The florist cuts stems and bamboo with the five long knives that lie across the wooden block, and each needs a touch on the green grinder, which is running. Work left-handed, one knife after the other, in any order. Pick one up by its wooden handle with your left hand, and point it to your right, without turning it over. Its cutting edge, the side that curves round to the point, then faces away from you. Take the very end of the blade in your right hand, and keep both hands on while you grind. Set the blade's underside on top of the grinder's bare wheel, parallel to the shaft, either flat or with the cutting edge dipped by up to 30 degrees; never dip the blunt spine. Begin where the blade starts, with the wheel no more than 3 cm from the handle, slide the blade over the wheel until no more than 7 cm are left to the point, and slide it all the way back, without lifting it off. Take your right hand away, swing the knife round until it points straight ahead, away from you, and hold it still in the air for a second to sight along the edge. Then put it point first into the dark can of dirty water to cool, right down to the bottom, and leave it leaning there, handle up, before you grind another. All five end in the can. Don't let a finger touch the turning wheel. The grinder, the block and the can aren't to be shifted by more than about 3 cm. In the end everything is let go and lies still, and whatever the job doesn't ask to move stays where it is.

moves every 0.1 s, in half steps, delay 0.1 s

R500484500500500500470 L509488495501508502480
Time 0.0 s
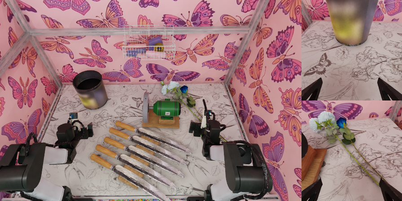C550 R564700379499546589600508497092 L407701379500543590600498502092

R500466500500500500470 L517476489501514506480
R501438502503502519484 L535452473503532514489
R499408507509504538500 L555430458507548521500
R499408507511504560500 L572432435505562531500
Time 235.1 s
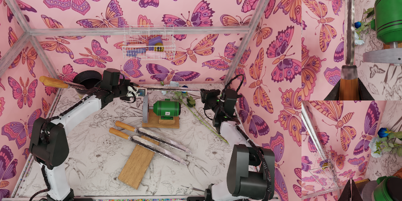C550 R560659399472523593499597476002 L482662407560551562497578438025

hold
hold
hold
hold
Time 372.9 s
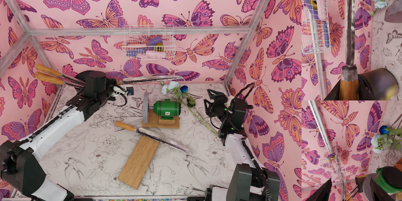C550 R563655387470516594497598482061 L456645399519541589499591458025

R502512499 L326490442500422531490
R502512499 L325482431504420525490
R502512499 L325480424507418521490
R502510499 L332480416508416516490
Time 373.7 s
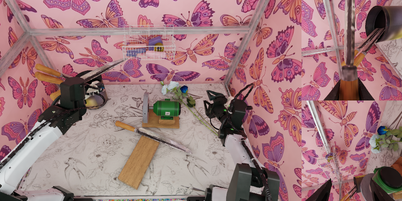C550 R563657387470517594499598482061 L413630380453527584508596474025

L370482389522420504490
L388490398522428502490
L407498408517436502490
L431506432513448502490
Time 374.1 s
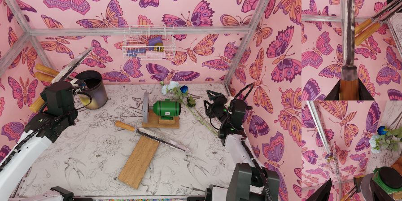C550 R563657387470517594499598482061 L397622367429516569515599492025

L450518447505458504490
L466528466497468506490
L475532477492476506490
L480532483489480506490
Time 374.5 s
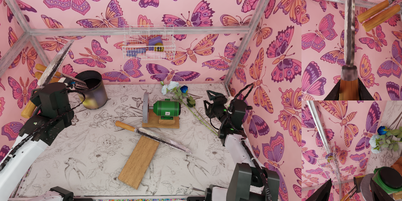C550 R563657387470517594500598482061 L391619361421512560517598503025

L484534486489482506490
L484534486488484506490
L484532486486484507490
L486530489486486507490
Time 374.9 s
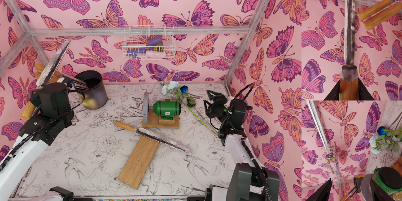C550 R564657387470517594500598482061 L390620360419512558518598505025

L489524492488490506490
L495516498493494504490
L498510501
L501504502
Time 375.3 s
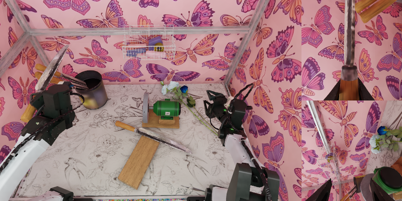C550 R563657387470517594500598482061 L389623358416512553515599500025

hold
hold
hold
hold
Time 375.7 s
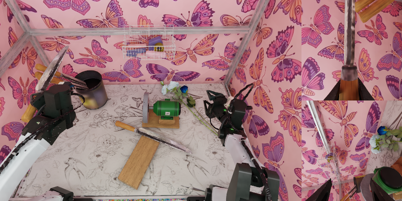C550 R563657387470517594500598482061 L389623358416513553515599500025

hold
hold
hold
hold
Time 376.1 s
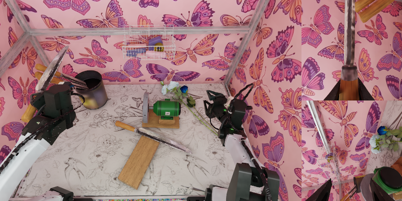C550 R563657387470517594499598482061 L389623358416513553515599500025

hold
hold
hold
hold
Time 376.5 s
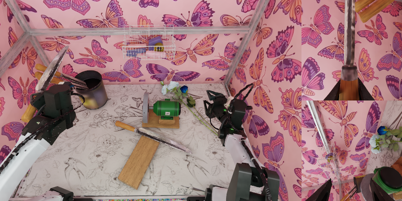C550 R563657387470517594499598482061 L389623358416513553515599500025

hold
hold
hold
hold
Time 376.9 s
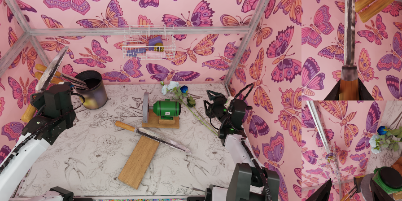C550 R563657387470517594499598482061 L389623358416513553515599500025

hold
hold
hold
hold
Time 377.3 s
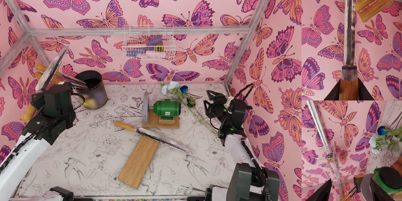C550 R563657387470517594499598482061 L389623358416513553515599500025

hold
hold
hold
hold
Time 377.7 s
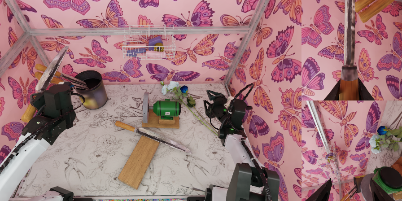C550 R563657387470517594499598482061 L389623358416513553515599500025

hold
hold
hold
hold
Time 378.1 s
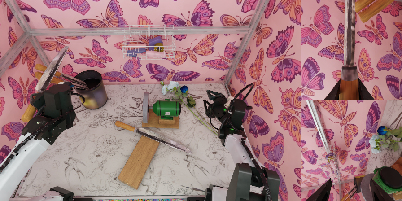C550 R563657387470517594499598482061 L389623358416513553515599500025

hold
hold
hold
hold
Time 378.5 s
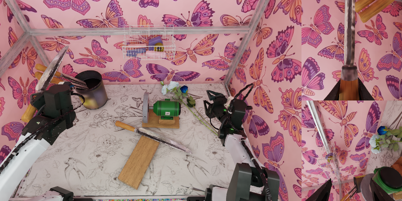C550 R563657387470517594499598482061 L389623359416512553515599500025

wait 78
L501504515481508503490
L501508529463514508490
L496498549447522507490
L491486561437526505490
L486478564436530502490
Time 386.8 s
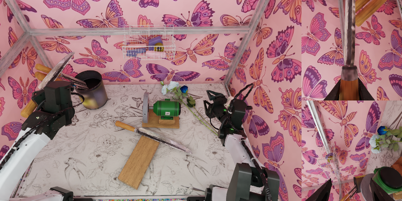C550 R563657387470517594499598482062 L388623363418519555512598484025

L484478560434532498490
L479490551435534496490
L479500547434536494490
L476514537435538491490
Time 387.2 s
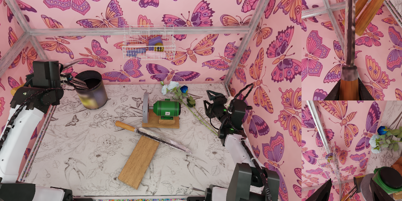C550 R563657387470517594499598482062 L384617374425535556510590457025

L477518530435540488490
L474518523448536486490
L471514517460530487490
L478512509475522491490
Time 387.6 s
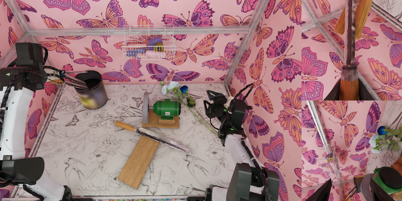C550 R563657387470517594499598482062 L376617380434552554507576435025

L484508504486514491490
L498506501493510495490
L504502503495508496490
L506498503498508496490
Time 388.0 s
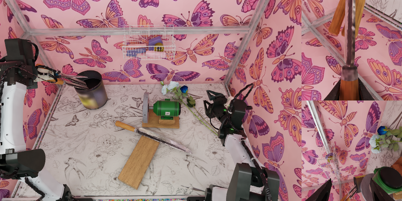C550 R563657387470517594499598482062 L373618380438558553507571430025

L506498503498506496490
L504498503499506498490
L504498503
hold
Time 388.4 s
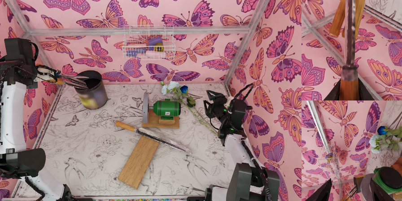C550 R563657387470517594499598482062 L373618380440559554506571429025

hold
hold
hold
hold
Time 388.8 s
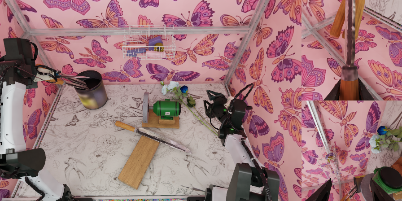C550 R563657387470517594499598482062 L374618381441559555505570429025

hold
hold
hold
hold
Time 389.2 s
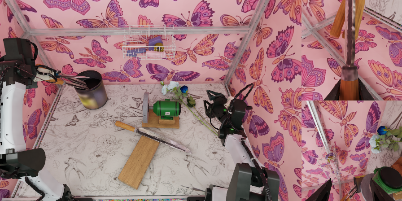C550 R563657387470517594499598482062 L374618381441559555505570429025

hold
hold
hold
hold
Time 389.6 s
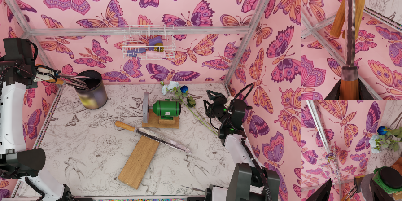C550 R563657387470517594499598482062 L374618381441559555505570429025

hold
hold
hold
hold
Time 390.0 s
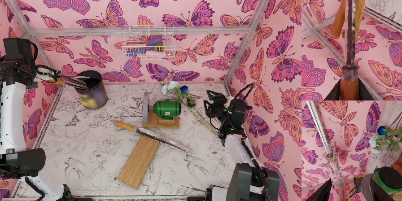C550 R563657387470517594499598482062 L374618381441559555505570429025

hold
hold
hold
hold
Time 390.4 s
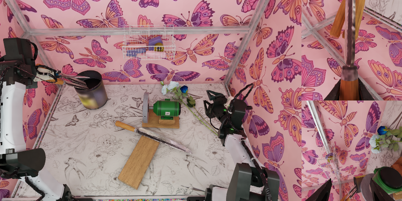C550 R563657387470517594499598482062 L374618381441559555505570429025

hold
hold
hold
hold
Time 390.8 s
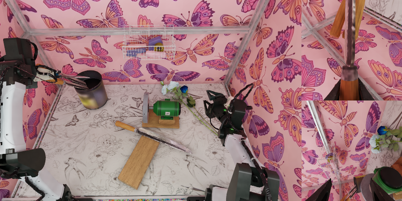C550 R563657387470517594499598482062 L374618381441559555505570429025

hold
hold
hold
hold
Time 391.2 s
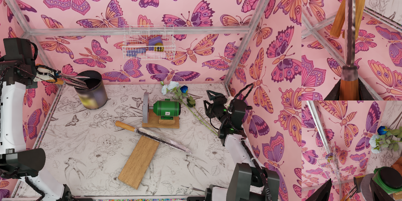C550 R563657387470517594499598482062 L374618381441559555505570429025

hold
hold
hold
hold
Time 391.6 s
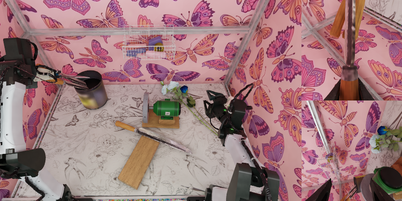C550 R563657387470517594499598482062 L374618381441559555505570429025

hold
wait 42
L504506512494500505490
L509512522487502514490
L521528545479506520490
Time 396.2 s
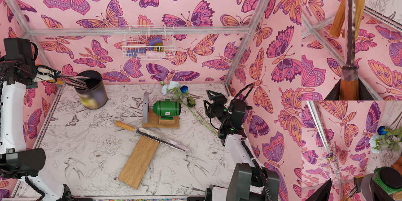C550 R563657387470517594499598482062 L373618381440559554505570429025

L533540559472512524490
L541546566473514521490
L539546567473512518490
L535542559481508515490
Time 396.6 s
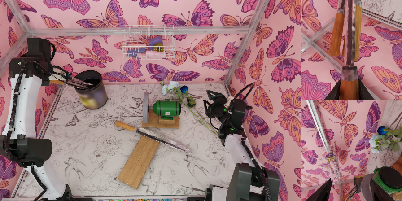C550 R563657387470517594499598482062 L378627392438561549496560420025

L528540551486506512490
L522538534489504510490
L516532526493502508490
L511530526498500505490
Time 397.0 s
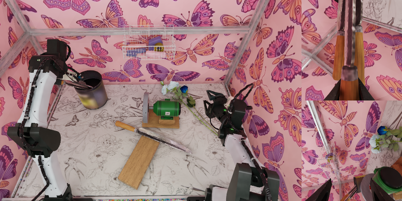C550 R563657387470517594499598482062 L383635401437562547491555417025

L512534528
L511540526498496501490
L512542523
L511544517499496498490
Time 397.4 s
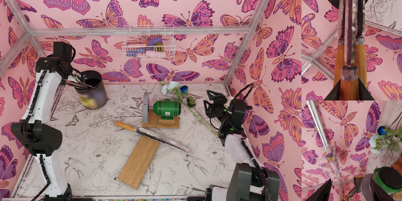C550 R563657387470517594499598482062 L385641405437562547491554417025

L510544511499494498490
L510540506
L509536504499496498490
L508534498496498497490
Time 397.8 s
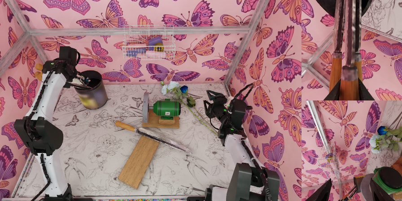C550 R563657387470517594499598482062 L386649407437564545494553416025

L503528492492500497490
L503518489493502499490
L505516488492502497490
L506516490492502497490
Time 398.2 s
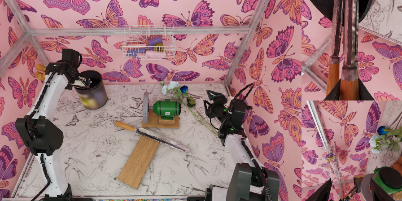C550 R563657387470517594499598482062 L386651408437564545495554416025

L506514490492502497490
L507514492492502497490
L509516491492504497490
L507514492492502497490
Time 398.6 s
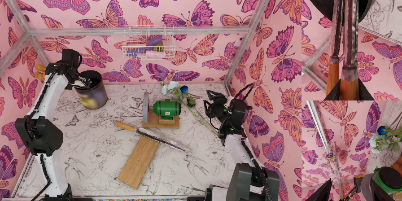C550 R563657387470517594499598482062 L386651408437564545495554416025

L504514491492502497490
L504514491492502497490
L503514492493502499490
L503512492493502499490
